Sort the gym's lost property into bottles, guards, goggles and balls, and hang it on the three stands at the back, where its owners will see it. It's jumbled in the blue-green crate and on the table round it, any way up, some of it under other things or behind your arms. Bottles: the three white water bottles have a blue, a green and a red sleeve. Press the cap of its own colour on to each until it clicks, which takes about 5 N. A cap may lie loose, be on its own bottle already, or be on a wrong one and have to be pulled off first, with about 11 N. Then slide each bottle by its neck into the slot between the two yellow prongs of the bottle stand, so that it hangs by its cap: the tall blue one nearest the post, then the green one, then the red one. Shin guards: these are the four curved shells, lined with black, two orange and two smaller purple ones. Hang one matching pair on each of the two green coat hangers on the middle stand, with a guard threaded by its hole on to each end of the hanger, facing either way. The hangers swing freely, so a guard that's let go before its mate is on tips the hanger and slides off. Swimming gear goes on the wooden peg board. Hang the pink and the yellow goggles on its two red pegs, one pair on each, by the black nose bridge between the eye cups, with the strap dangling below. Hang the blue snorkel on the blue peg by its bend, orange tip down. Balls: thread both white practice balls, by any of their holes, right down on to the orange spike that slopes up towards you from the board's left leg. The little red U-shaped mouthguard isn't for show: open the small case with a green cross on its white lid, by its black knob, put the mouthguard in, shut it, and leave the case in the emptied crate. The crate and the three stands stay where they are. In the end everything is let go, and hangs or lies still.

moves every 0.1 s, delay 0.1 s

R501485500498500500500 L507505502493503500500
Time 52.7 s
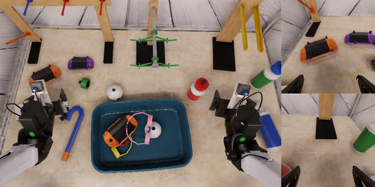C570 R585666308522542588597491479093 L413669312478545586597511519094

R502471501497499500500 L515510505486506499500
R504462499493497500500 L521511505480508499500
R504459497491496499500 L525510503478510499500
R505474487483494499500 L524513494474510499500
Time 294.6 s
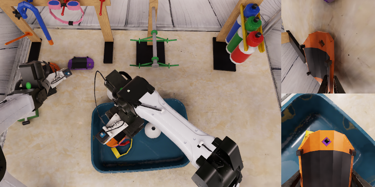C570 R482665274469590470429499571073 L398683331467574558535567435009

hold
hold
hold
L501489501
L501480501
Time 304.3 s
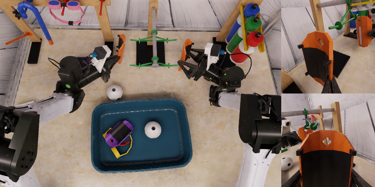C570 R541657344415488551547522585073 L481654342577514563562510422005

R488478504502497500490 L510485500501497498496
R490477502503498500490 L506487498
R492476502503499500490 L502488499
R493475502503499500490 L502488498
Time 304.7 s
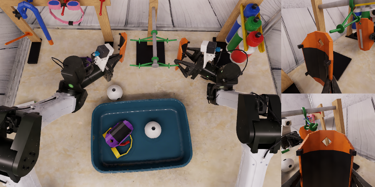C570 R537657345413489549545525586073 L483653343575514565564510424005

R494473503504499500490 L502487498
R496472503505500500490 L503488498
R498472502506500500490 L503488497
R499473501506500500490 L502490498
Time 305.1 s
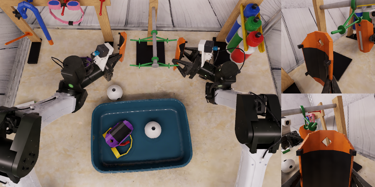C570 R535657346413490548544527586073 L483652343574513566565509424005

R500472501506500500490 L501494498
R500472501506500500490
R499472500506500500490 L500503499
R500473500507500500490 L500503499
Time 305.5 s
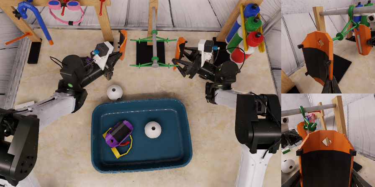C570 R535656346413490548544527586073 L483649343575512566565510424005

R500480500505500500490 L500503500
R500491500 L500503500
L500503500
R500505499 L500503500
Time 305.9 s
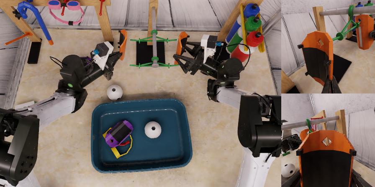C570 R535649346413487548544522587073 L483649343575512566565510424005

R500505500 L500503500
R500505500 L500503500
R500505499 L500503500
R500504500 L500503500
R499505500 L500503500
R500504500 L500503500
R500504500 L500503500
R500504500 L500503500
R502504500 L500503500
R504504500 L500502500
R504504500 L500503500
R503504500 L500502500
R503504500 L500502500
R503504500 L500502499
R503503500 L500502500
R502504500 L500502500
R495504497500498499490 L503502498
R490503496500497499490 L506502497500502500496
R487503495500497500490 L508502496
R486503495499497500490 L510501496
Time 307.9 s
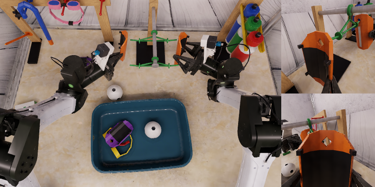C570 R535649346413487547544521587073 L484650342575512565564510424005

R484504496 L510501496500502500496
R483504498 L510500496
R485505500 L510501498
R486506501 L509502499
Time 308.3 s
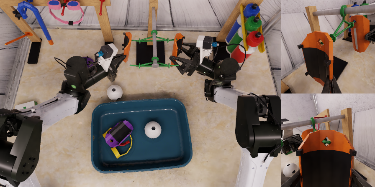C570 R531649345411487544541521589073 L487650341576512564563510423005

R490505502 L508501500
R492505503 L509502501
R494506503 L510502502
R495506503 L510501502
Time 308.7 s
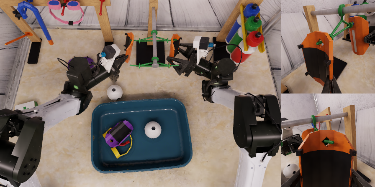C570 R529650345411487544541522589073 L489650340576513564563510423005

R495506502 L508502503
R495505502 L506502503
R495504501 L505502503
R495504501 L504501503
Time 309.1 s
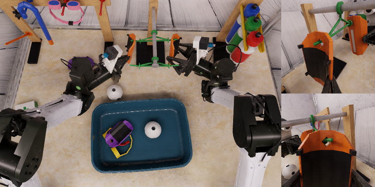C570 R529651345412487545542522588073 L490651340576513564563510423005

R495505501 L504500503
R495504500 L504500503
R497503500 L504500503
R499502500 L504500502
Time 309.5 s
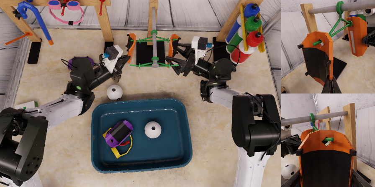C570 R528651345412487545542522588073 L491651340576513564563510423005

L503499500
L501499500
hold
hold
R500501500500501500514 L500499500500500500514
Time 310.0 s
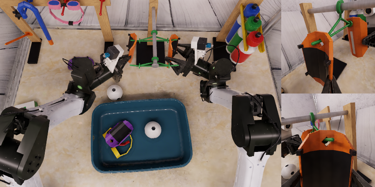C570 R528651345412487545542521588073 L491652341576513564563510423005

R500500500500501500512 L501499500500500500512
R500501500500501500509 L501499500500500500509
R501501500
R501501501
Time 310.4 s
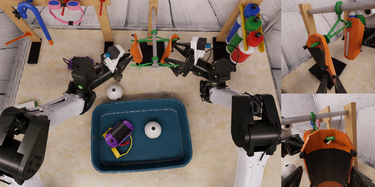C570 R527652345411487545542521588085 L492651341576512564563510423016

hold
R511502497499501500509 L490492495500500500513
R522503493499501500509 L481484490500499500513
R531504487500501500505 L475475482500499500507
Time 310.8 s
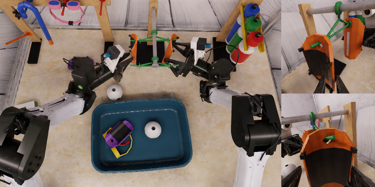C570 R528653345412488545542522588090 L492651340577512563562510422025

R538499484 L469464477
R530492487503500500500 L477466482
R527487485505499501500 L487478488
R527485482505498501500 L495496492
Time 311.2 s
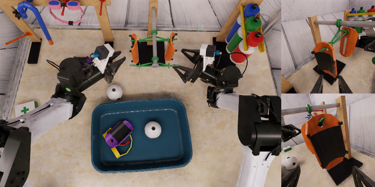C570 R538658342413490548545525586092 L485642336576510564563511423028

R520481469505497497500 L485501490497498505500
R514478459504497493500 L474496488498496509500
R507472462505498492500 L472489489501495509500
R494469468508497491500 L475487494504494510500
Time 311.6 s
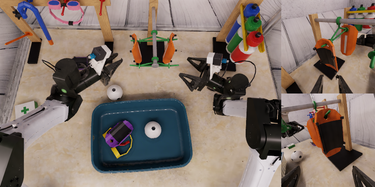C570 R543659332412493548545527585092 L481642334575515565564511424028

R485478472507497491500 L481497497503495511500
R479489470504496490500 L482509500501494513500
R473492469503496490500 L479512501501493514500
R471493469503496489500 L477509502502492515500
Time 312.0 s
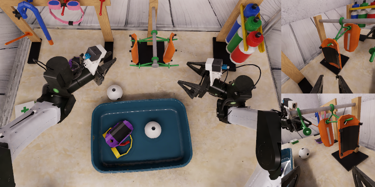C570 R538654323411499545544520588092 L476641334571519568565519426028

R472494468504497488500 L477506502503492516500
R472497467503497487500 L477506502503492517500
R480498476503498489500 L481504502503493514500
R480500476503497489500 L480505502503493515500
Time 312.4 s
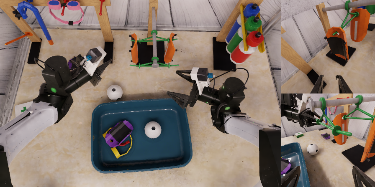C570 R528653313409509540541514590092 L472644335564527572566528430028

R479503474503496488500 L479504502503493516500
R473505468502494486500 L476504502503493517500
R479500474503495489500 L480500501503495514500
R480501475503495488500 L479500501503495515500
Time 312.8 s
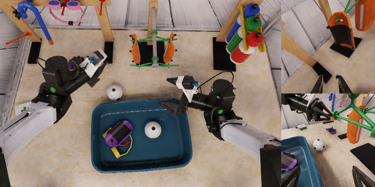C570 R519655306409519536538508592092 L468648335557535574564537433028

R479504473503494487500 L478501500502495517500
R476504471503493486500 L477500501503495518500
R471502468504490484500 L473500500502495520500
R472500470505490482500 L471501500502495522500
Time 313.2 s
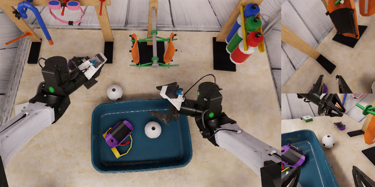C570 R510658298410531529531502595092 L463653335550543575560546434028

R480496480505492486500 L475497500502496519500
R479492482507491485500 L474497499502497521500
R478492481507490483500 L471498498501497523500
R474490479508487481500 L467500496500498526500
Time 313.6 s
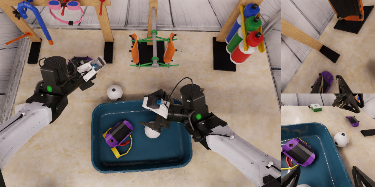C570 R501661291414546521521495598093 L457656334540552576552556435028

R473488477508485480500 L466500494499498528500
R478489480508485479500 L465501491498499528500
R482493483507485478500 L466501490497500528500
R485498484505485478500 L465501489496501528500
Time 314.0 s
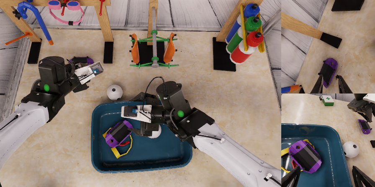C570 R490656285421560513503483598093 L449660333526562574537565433028

R488503484503485477500 L465501489495502528500
R492503484503484476500 L466503490494503528500
R494500484503483477500 L466504490493504528500
R497498485503484479500 L471513501494503523500
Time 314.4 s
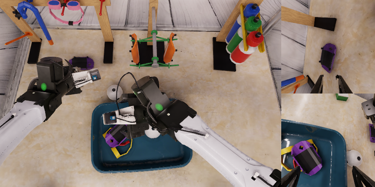C570 R482655283434575506483478596093 L440663330512570570518568429028

R501499485502484480500 L476523512495502518500
R505501486500487483500 L482528517496502513500
R505501486500486482500 L487524511496501509500
R505500484500484481500 L491509506499500506500
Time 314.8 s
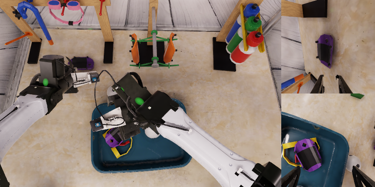C570 R479654281448585501465478591093 L435671332503575566504565424028

R504499483500481480500 L493495507503500504500
R507500481500480480500 L494493507503499503500
R513505480499479479500 L495494506503499502500
R517509479498479478500 L495495505502499502500
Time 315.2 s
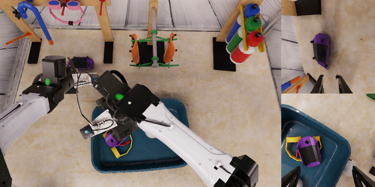C570 R475653279462593497446481582093 L434672333501576565502565424028

R516514481497484482500 L496495504
R515517483496489486500 L497497503
R514517485496493490500 L498499501
R510514489496495493500
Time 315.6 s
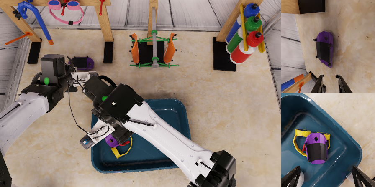C570 R477658276478597493432490572093 L433671334500575566502566425028

R508513490496497495500
R506513491496497496500
R505513491496498496500
R503512492497498497500
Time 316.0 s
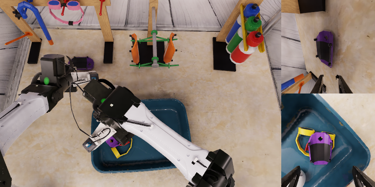C570 R478661275482598491429493570093 L433671334500575567502567425028

R502512492497498497500
R503510493497498498500
R503506494497499498500
R503504495497500499500
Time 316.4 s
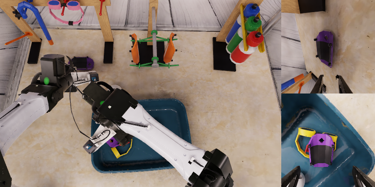C570 R478663274483598491427494569093 L433671334500575567502567425028

R503502495497500499500
R503502494497500499500
R504502494497500498500
R503502494497500499500
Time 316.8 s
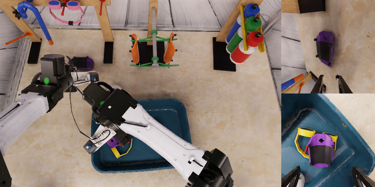C570 R478664274484598491427494568093 L433671334500575567502567425028

R503501495
R502501495
R501499496
R500498497
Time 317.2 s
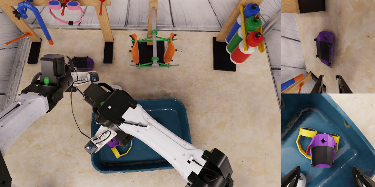C570 R478665273485598490427496569093 L433671334500575567502567425028

R500498498
hold
hold
hold
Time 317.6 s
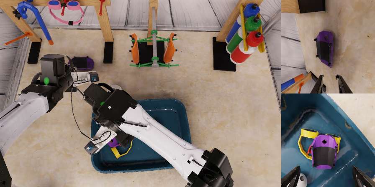C570 R479665272485598488427497569093 L433671334500575567502567425028

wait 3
R504510503500502499500 L500508506
R509522506499503497500 L501515512500501501500
R510532507498504497500 L501522519
R507534509499504498500 L501522522
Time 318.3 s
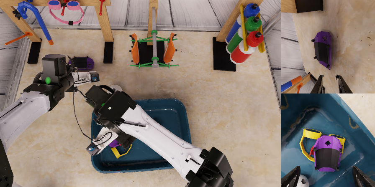C570 R480669271487598486427501569093 L433674335499576565501565424028

R501534509501504500500 L501511518
R496533507502503501500 L501500513503501501500
R494531505 L501493508503501501500
R493522506 L501492507503501501500
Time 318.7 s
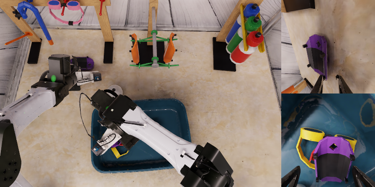C570 R482677271489598484429503570093 L433680338499576564501564424028

R495514507 L501495505
R496508506 L501496504
R498507505 L501500507
R499506504 L500504509
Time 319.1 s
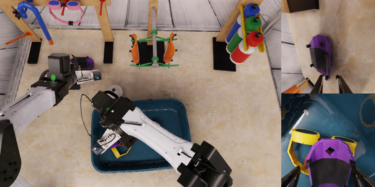C570 R481680272488598486429501570093 L433679340499576566500566424028

R499506503 L500506507
R500506503 L500510505
R501506502 L499509504
R502504502 L499508506
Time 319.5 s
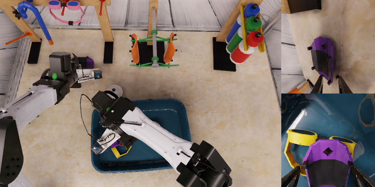C570 R481681272487598486430501571093 L434680342499575566500566425028

R501502502 L499507505
R501500502 L499507505
L498508505
L498506504
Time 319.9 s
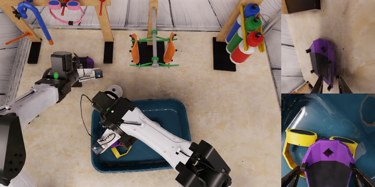C570 R481682272487598486430501571093 L434682343499575566500566425028

L498505502
L499503501
L499502501
L499503500
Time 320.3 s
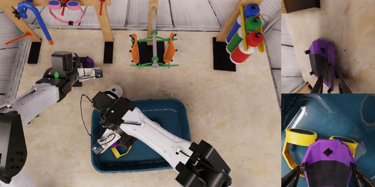C570 R481682272488598486430501571093 L434683344499575566500566425028

L499503500
L499503499
hold
hold
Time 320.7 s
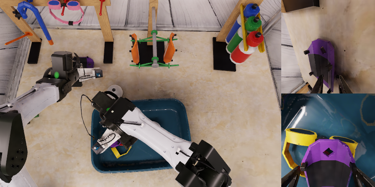C570 R481682272488598487430501571093 L434683344499575566500566425028

hold
R500499500500500500460 L500500500500500500472
R500499500500500500460 L500500500500500500472
R498499501500500500475 L500500500500500500489
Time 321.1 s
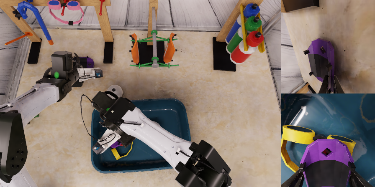C570 R481682272488598486430501571069 L434683344499575566500566425008

R499499500499500500487 L500500500
R499499500499500500487
R499499500500500500487
R500490500 L501491500
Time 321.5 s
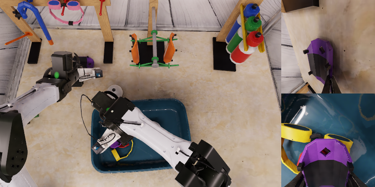C570 R481682272488598486430501571064 L434683344499575566500566425005

R500481501 L502481500
R500468501 L502469500
R502459500 L502456500
R504468497 L502459499
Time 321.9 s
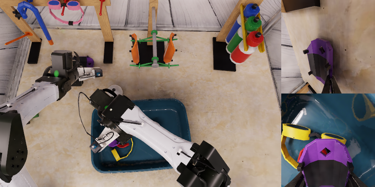C570 R479677273487598487430500571064 L434682344499576565500565424005

R507480495 L502464499
R508491493498500497490 L502475498
R507492495 L502483497
R504492497 L502484497
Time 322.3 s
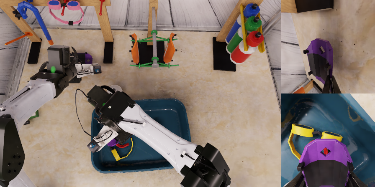C570 R480673273488598487430501571064 L433677345499576565500565424005

R503492499 L502483498
R502492499 L502482500
R501493500 L501485501
R500494500 L501492501
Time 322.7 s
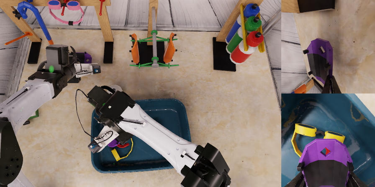C570 R481672272489598486430503571064 L433674344499575566500566425005

R499494501
R499494501
R499494501
R499495500
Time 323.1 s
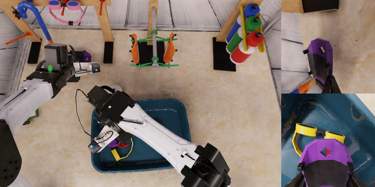C570 R481672272490598486430503571064 L433672344499575566500566425005

R499495500
R500495500
R500496501
hold
